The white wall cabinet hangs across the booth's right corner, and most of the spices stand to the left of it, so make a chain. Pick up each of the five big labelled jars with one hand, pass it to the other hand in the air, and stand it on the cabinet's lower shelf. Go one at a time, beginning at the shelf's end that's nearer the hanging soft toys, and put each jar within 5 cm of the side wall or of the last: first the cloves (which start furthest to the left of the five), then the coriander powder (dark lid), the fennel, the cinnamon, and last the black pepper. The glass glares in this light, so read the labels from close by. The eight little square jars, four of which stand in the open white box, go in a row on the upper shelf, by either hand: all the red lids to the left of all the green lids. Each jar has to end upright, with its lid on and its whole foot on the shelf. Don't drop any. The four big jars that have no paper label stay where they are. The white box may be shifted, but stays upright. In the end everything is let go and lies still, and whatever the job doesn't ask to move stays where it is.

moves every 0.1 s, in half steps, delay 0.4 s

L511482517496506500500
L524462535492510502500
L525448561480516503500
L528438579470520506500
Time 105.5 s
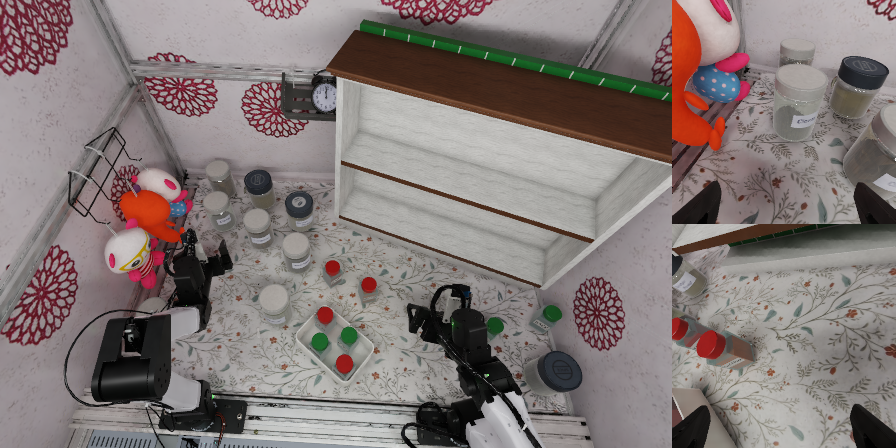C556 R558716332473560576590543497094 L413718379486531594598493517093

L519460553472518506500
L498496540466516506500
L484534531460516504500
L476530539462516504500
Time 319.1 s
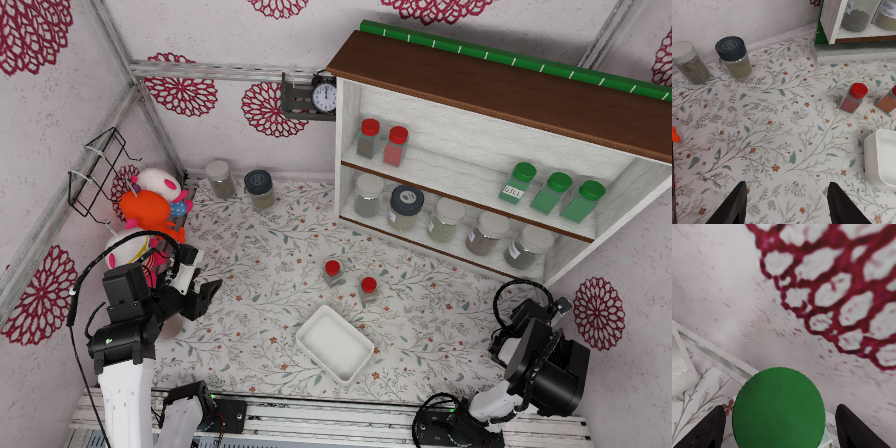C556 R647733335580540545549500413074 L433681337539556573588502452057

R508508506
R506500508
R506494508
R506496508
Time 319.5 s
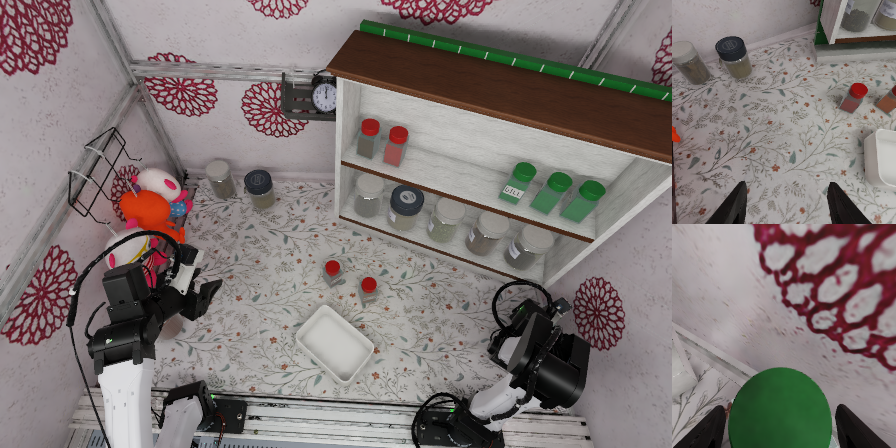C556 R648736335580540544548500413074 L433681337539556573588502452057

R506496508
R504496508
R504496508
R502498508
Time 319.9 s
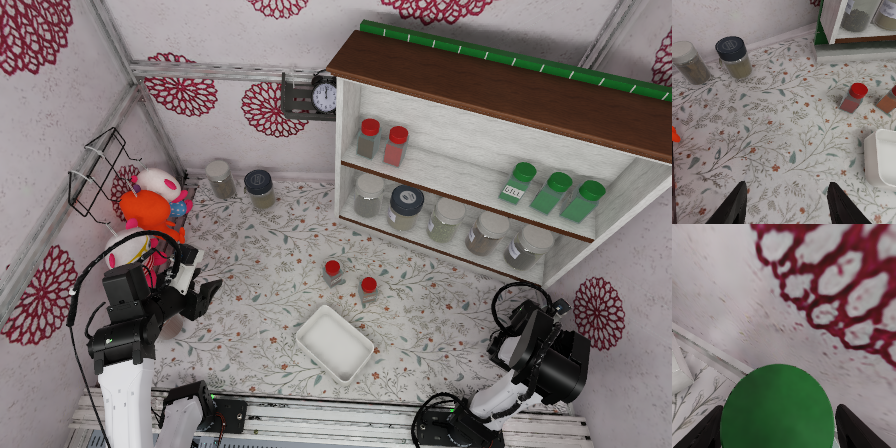C556 R648736335580540544548500412074 L433681337539556573588502452057

R502500506
hold
hold
hold
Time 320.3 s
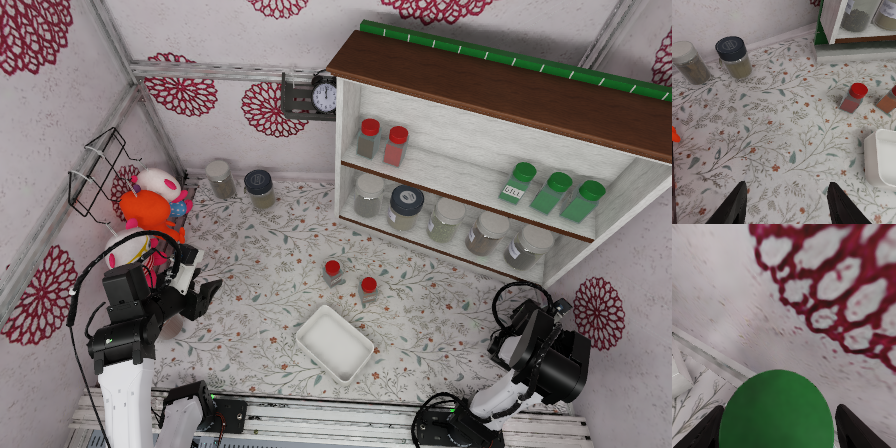C556 R649736336581539545548500412074 L433681337539556573588502452057

hold
hold
R500500500500500500460
R500500498500500500460
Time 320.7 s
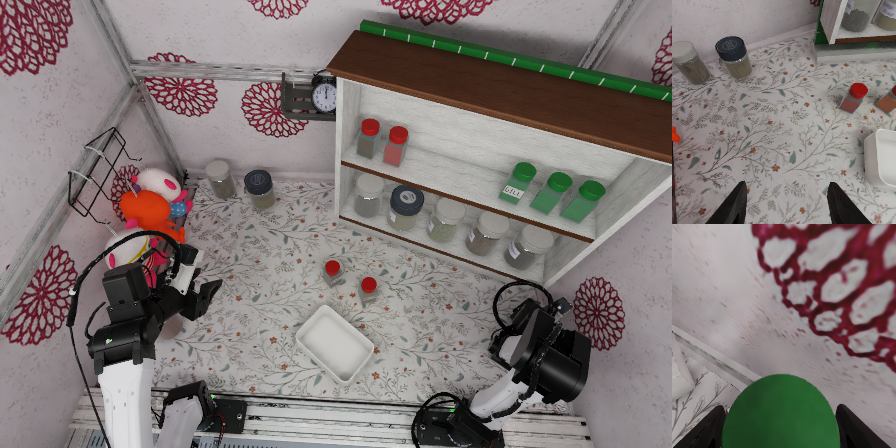C556 R649736336580539545549501413074 L433681337539556573588502452057

R500500498500500500473
R500500498500500500476
R500500498500500500475
R500500498500500500475
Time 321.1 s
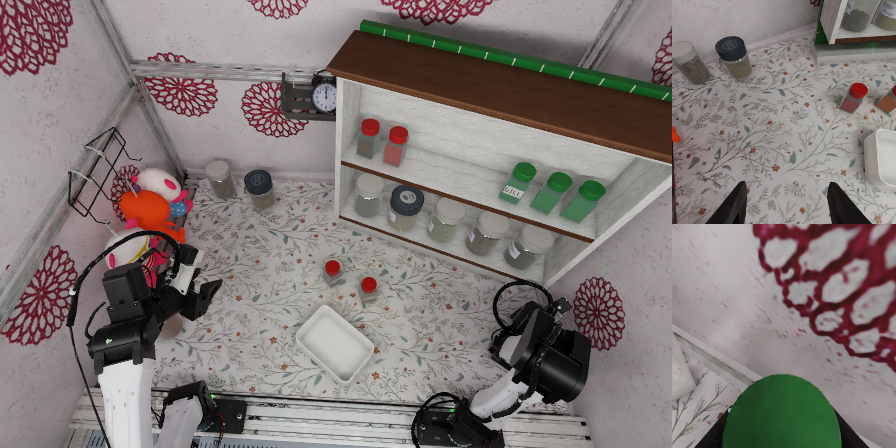C556 R649736336580539545549501413054 L433681337539556573588502452057

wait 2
R498478498
R498458498
R498432498
R498412502
R482408497
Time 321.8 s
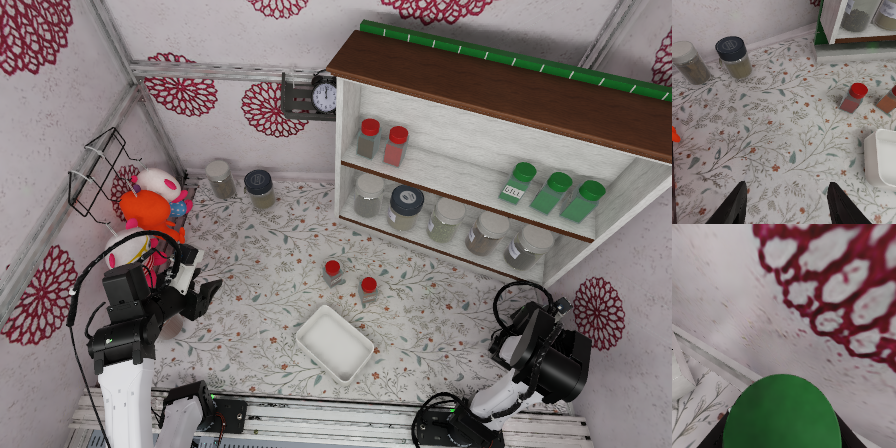C556 R649736336580539545549501413054 L433681337539556573588502452057

R463414490494498500490
R439416477492496502490
R426414472490494505490
R420408464490492505490
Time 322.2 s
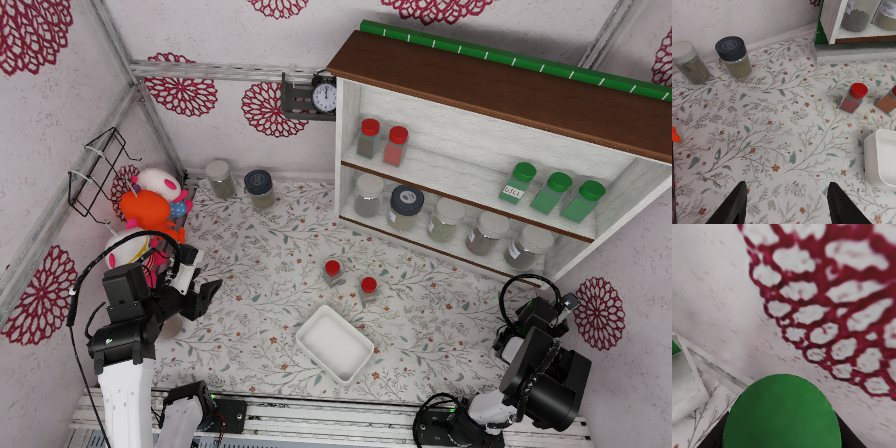C556 R648720336581536547549503413054 L433681337539556573588502452057

R420406460490494507490
R416414461488494509490
R414420461486494509490
R412426465486494509490
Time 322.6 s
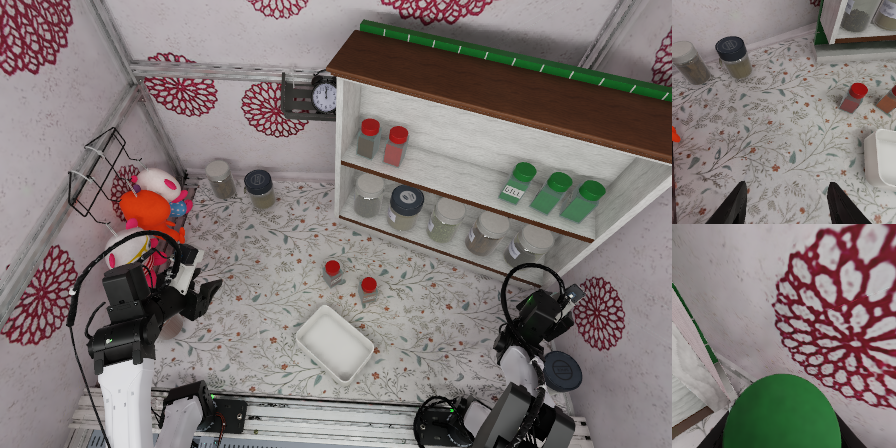C556 R639705334579533552554502416054 L433681337539556573588502452057

R412426467486494507490
R413426479486494507490
R415426485486494505490
R415426493490494503490
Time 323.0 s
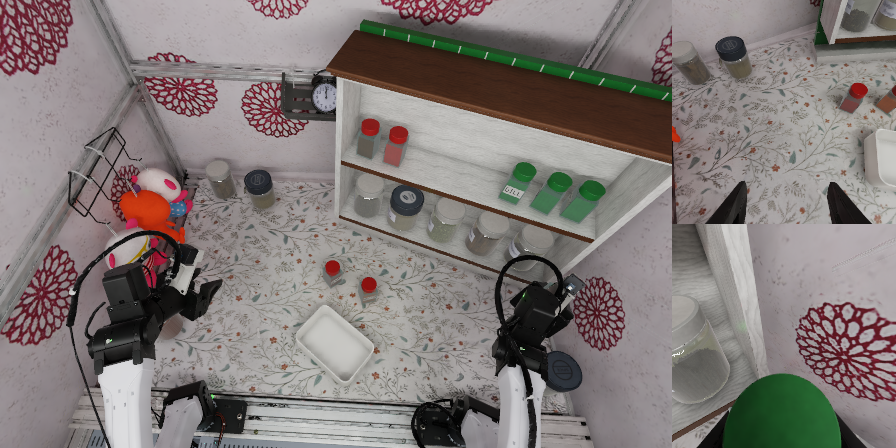C556 R624687332573534559562503422054 L433681337539556573588502452057

R418428501490494501490
R420430510492494500490
R423424514494494498490
R429420522498496498490
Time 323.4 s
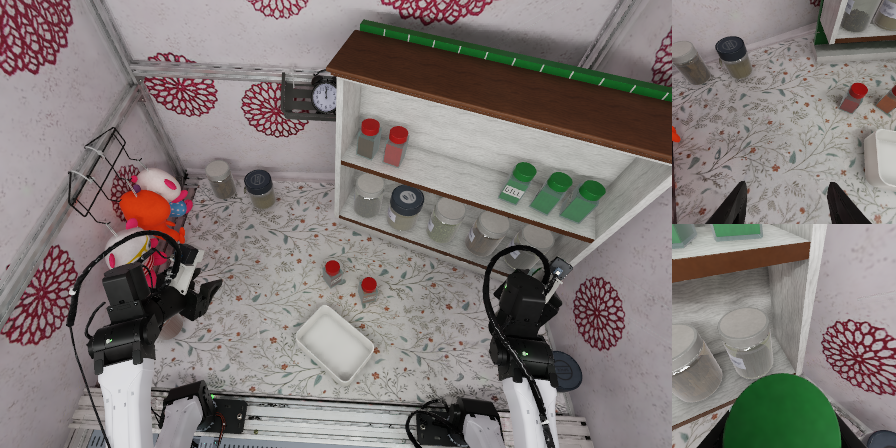C556 R607670334564536568572503431054 L433681337539556573588502452057

R432420530498494496490
R434424544498492498490
R435424552498488500490
R450426565500490500490
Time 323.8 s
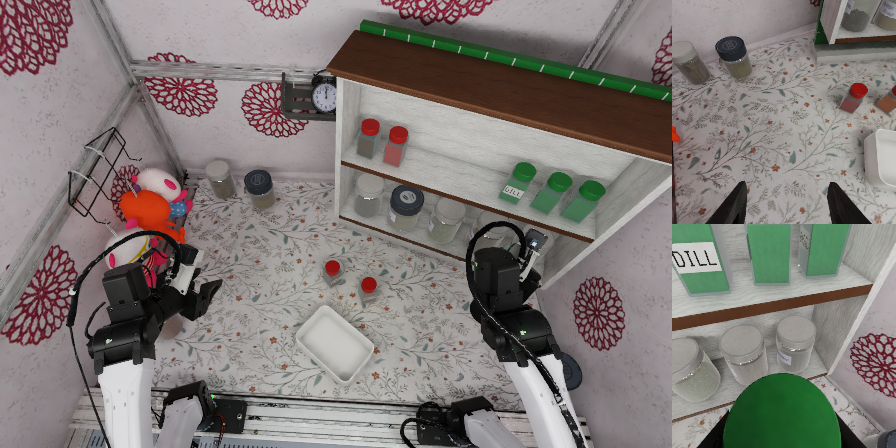C556 R590658342555539574580501440054 L433681337539556573588502452057

R460430574500492498490
R477454557498494496490
R488476535498494496490
R503492512496496496490
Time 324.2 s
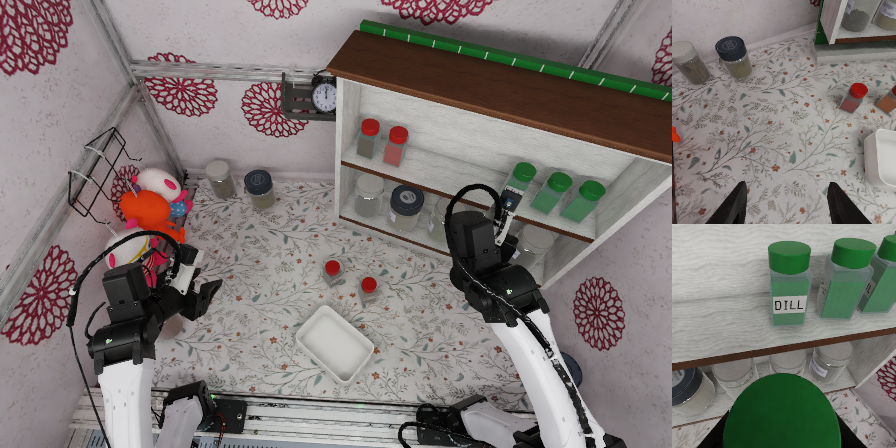C556 R577646354549540578584502446054 L433681337539556573588502452057

R506488506
R505484510
R501486512502498498490
R503488512
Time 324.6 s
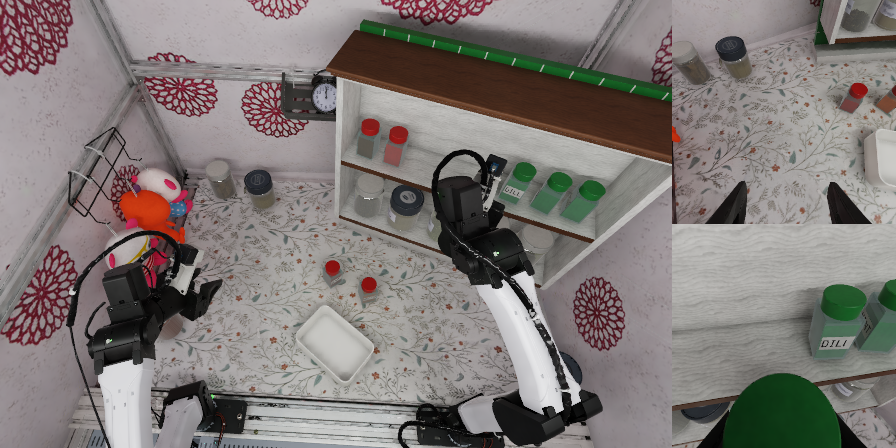C556 R574641364546540579586501450054 L433681337539556573588502452057

R503486510
R500482506
R500482502
R502482498
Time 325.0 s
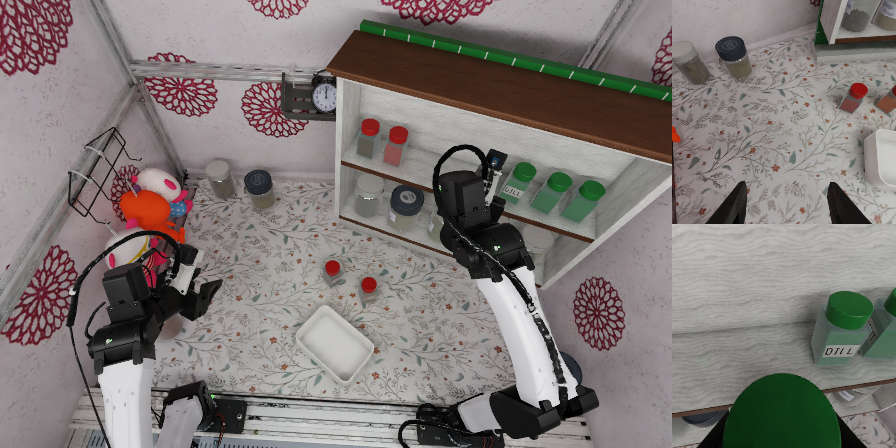C556 R574641366545541579587500450054 L433681337539556573588502452057

R502482498
R502482498
R502482498
R502486498
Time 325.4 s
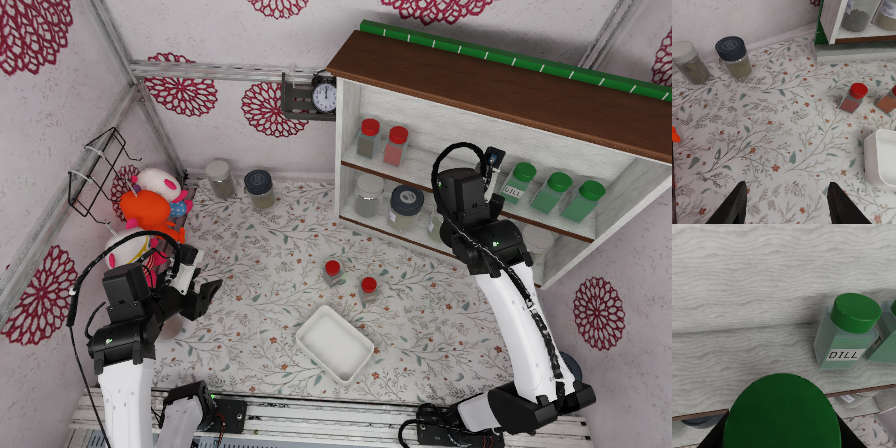C556 R574641367545541579587499451054 L433681337539556573588502452057

R502492498
R502496498
R502496498
R502496498
R502496498
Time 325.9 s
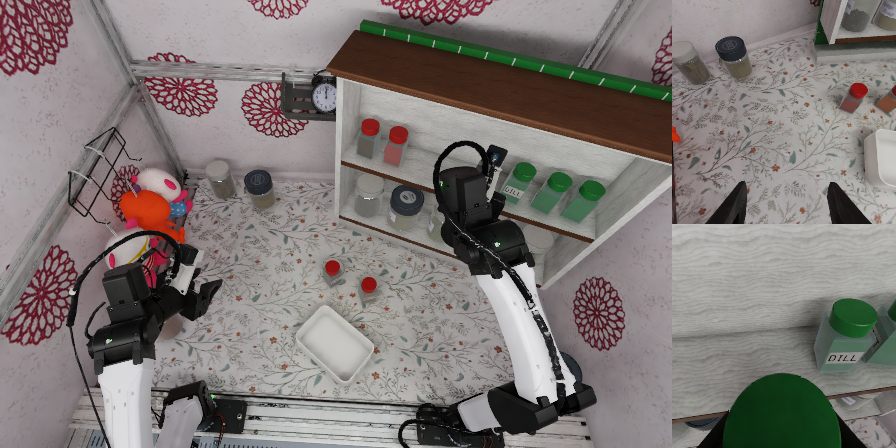C556 R574639367545540580587501451054 L433681337539556573588502452057

R502498498
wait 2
R511520517496500496490
R520540535490500495490
R533548558490500497490
R532548572492496498490
R524542575494492500490
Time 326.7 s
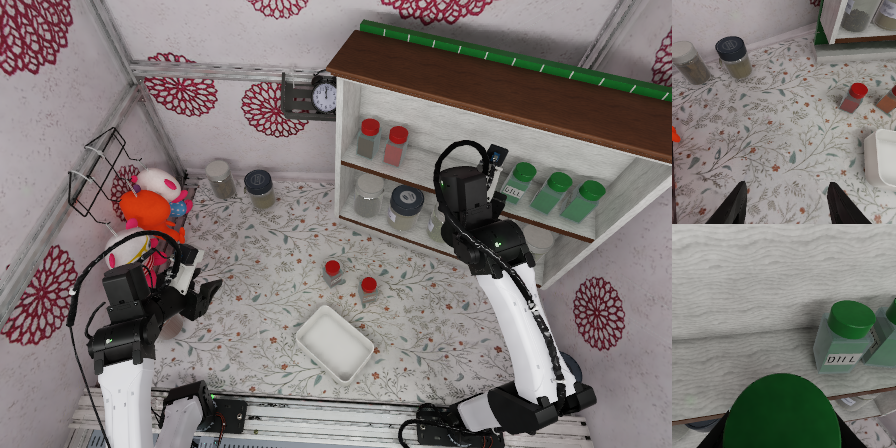C556 R574639367545539580587501451054 L433681337539556573588502452057

R509532560496490502490
R507508554504490504490
R511488555510490505490
R509490546508490506490
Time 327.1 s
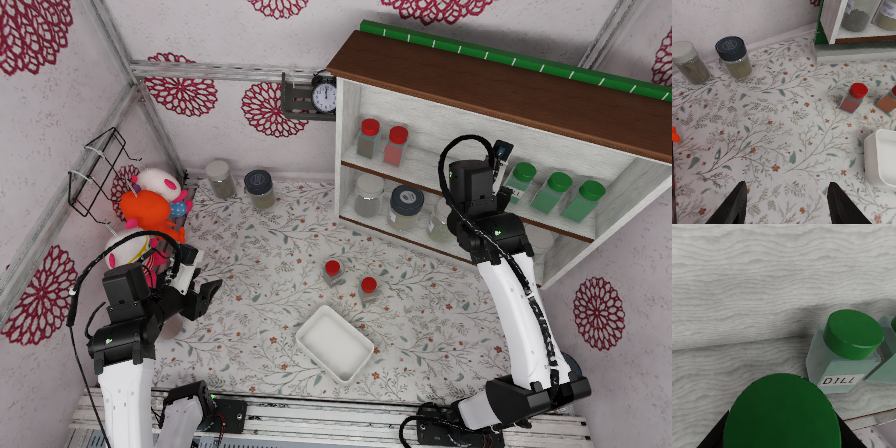C556 R582644375550540577585497447054 L433681337539556573588502452057

R502498536506492504490
R493510524500490504490
R491516521498492504490
R493520518498492502490
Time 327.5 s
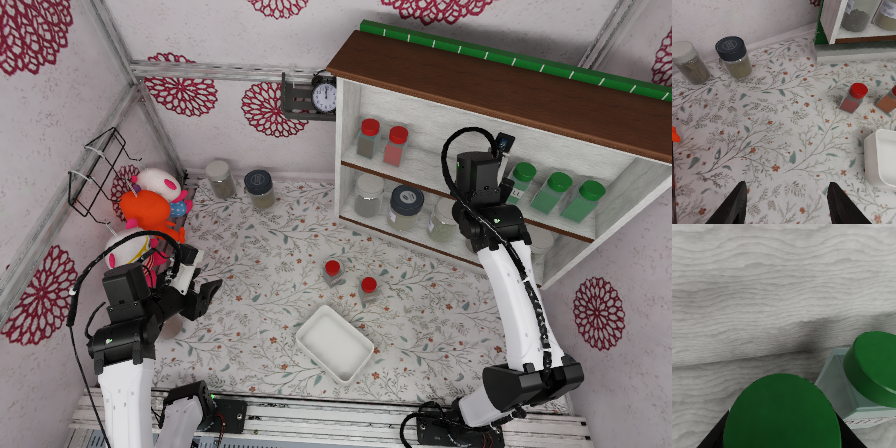C556 R586644382549538578585499447054 L433681337539556573588502452057

R493518516498494502490
R493516512498494502490
R493516510496494504490
R493518510496494504490
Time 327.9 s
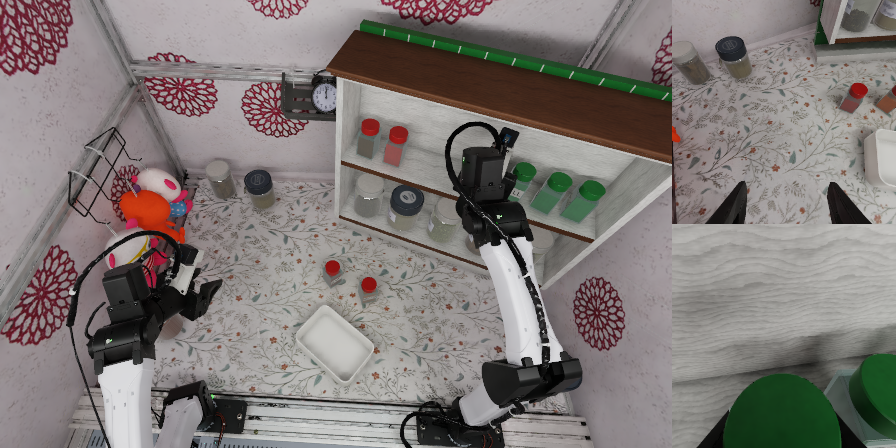C556 R586644384548537580586500449054 L433681337539556573588502452057

R493518510496494502490
R494518508496496502490
R494516508
R496510506
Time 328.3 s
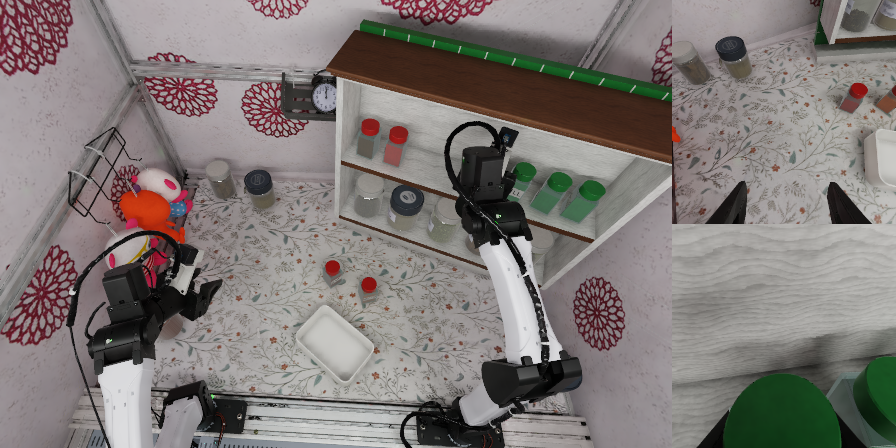C556 R586644384547537580586500449054 L433681337539556573588502452057

R500506502
hold
hold
hold
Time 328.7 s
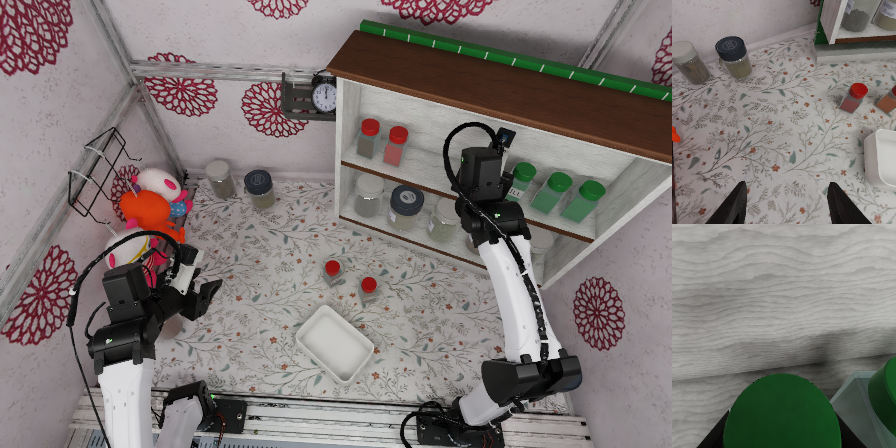C556 R585645385545539580587500451054 L433681337539556573588502452057

hold
R500502498500500500514
R500502498500500500511
R500502496498500500509
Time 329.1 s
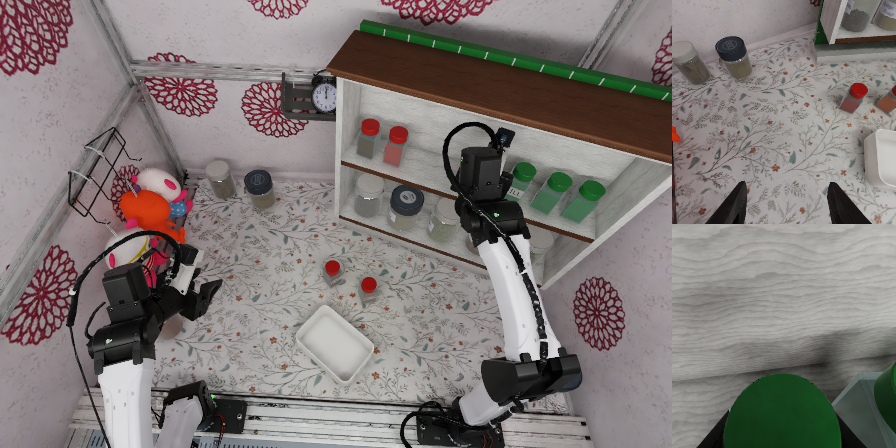C556 R585646386545539580587500451054 L433681337539556573588502452057

R500496496
R500496496
R500494496
R488492473
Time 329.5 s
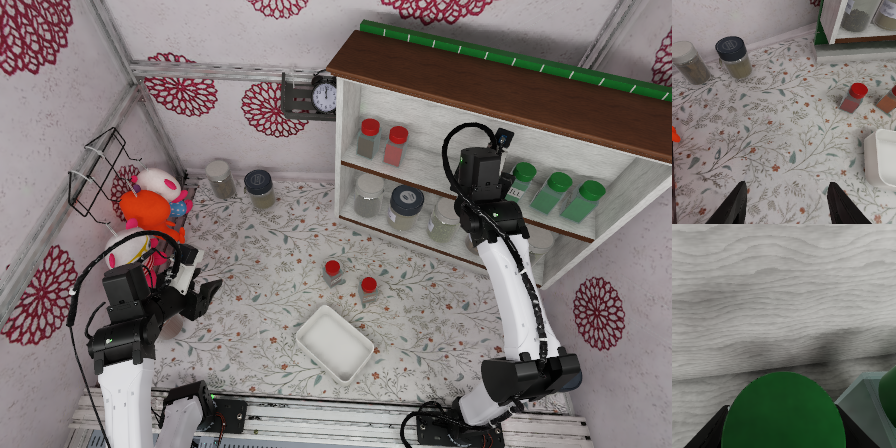C556 R585646386545539580587500451065 L433681337539556573588502452057

R477488449498500498500
R466488428
R459490412
R459504412500502498500
R461522416498500498500
R470528436
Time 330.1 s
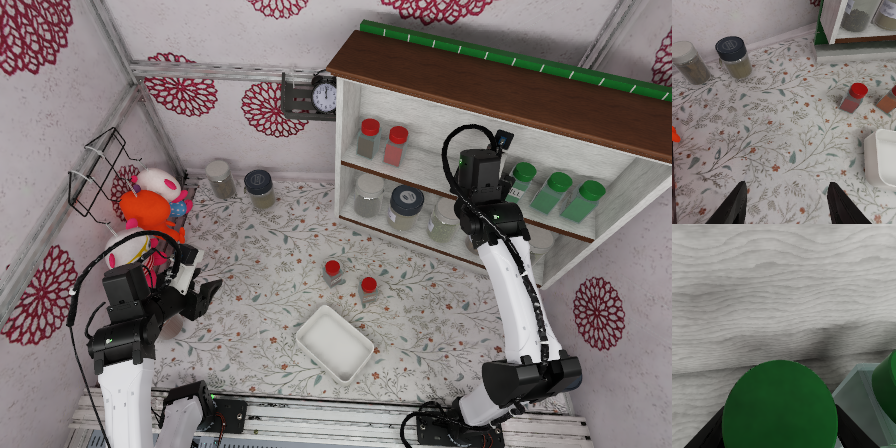C556 R582645382544539581588500452065 L433681337539556573588502452057

R465538448500496498500
R459544454504490500500
R454550459506486500500
R448542469510482503500
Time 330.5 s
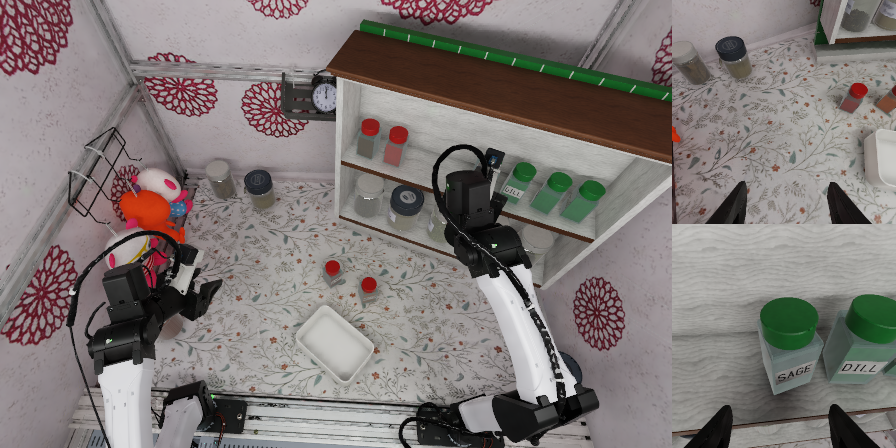C556 R574646369541539583590500456065 L433681337539556573588502452057

R447540481514480505500
R441548487512476505500
R452536495510480503500
R448536497510476503500
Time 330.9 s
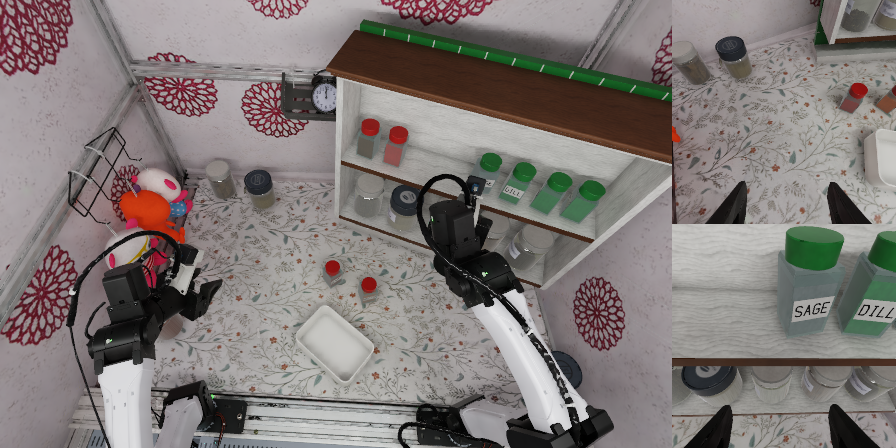C556 R566656360533540586594498465065 L433681337539556573588502452057

R444542499512474503500
R438556493510468501500
R450534499510476501500
R450530499512476501500
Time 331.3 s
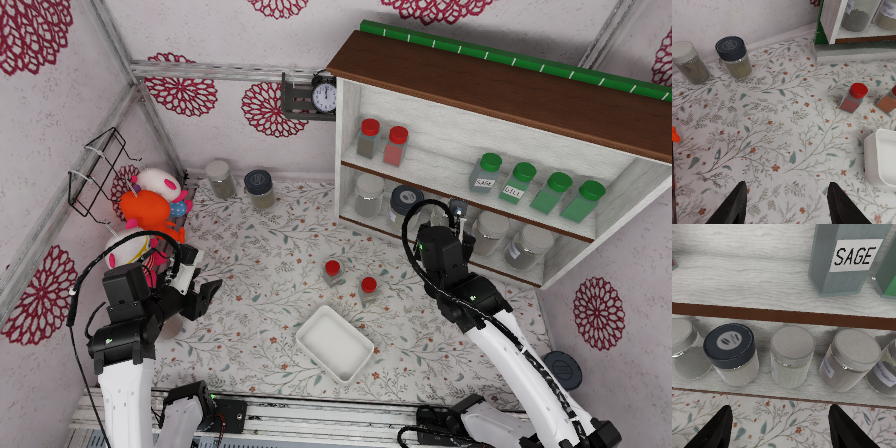C556 R559665358523538589597500475065 L433681337539556573588502452057

R446534499512474503500
R439554491510470501500
R452536497510478501500
R450534497510478503500
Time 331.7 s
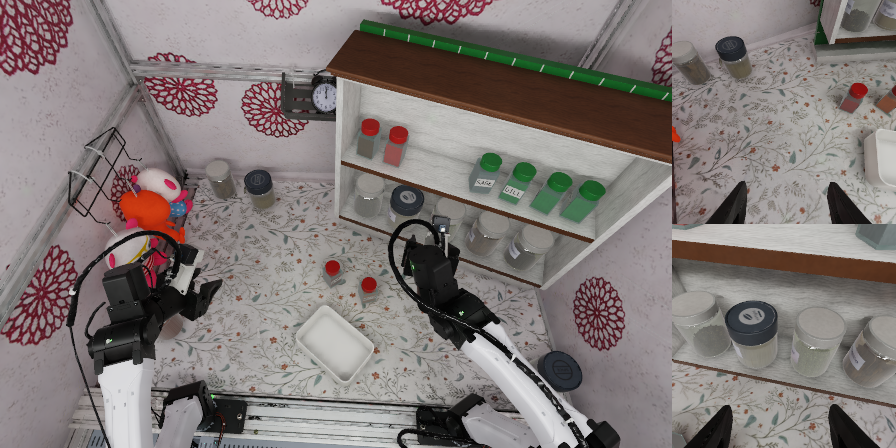C556 R554674357514537592599500485065 L433681337539556573588502452057

R450536497512478503500
R444556493508474502500
R452548495508478502500
R448544495510478503500
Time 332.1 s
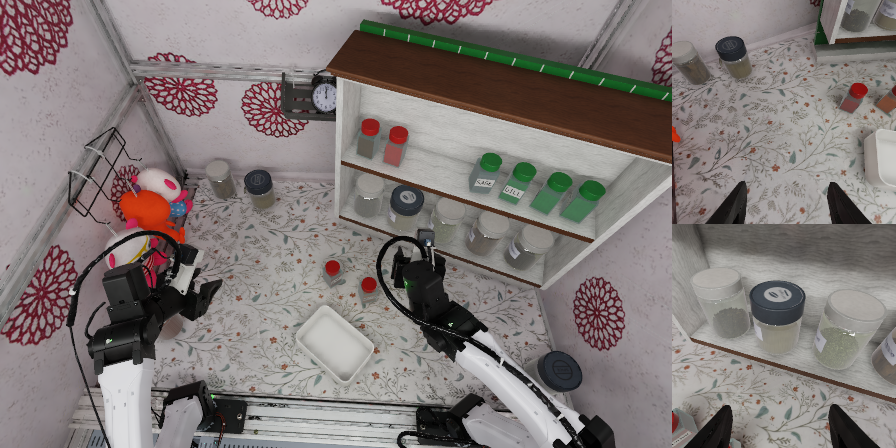C556 R547683356504536593600500496065 L433681337539556573588502452057

R444548493510476503500
R439562489510474503500
R454542493508480504500
R454538495510480503500
